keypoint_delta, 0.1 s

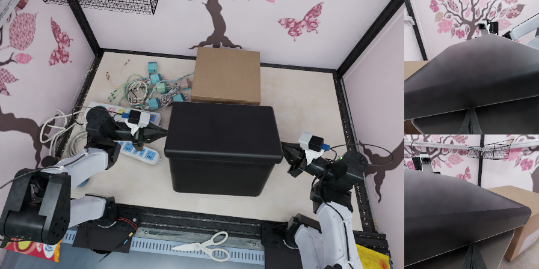R 231 611 286, -82 2 57, 57 -5 82, 0. L -90 615 321, 100 0 -4, -4 6 -100, 0. Camera 841, 2 89 46, 100 -2 0

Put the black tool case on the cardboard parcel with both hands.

R491501483493503489491504490 L497501481502502513500502513
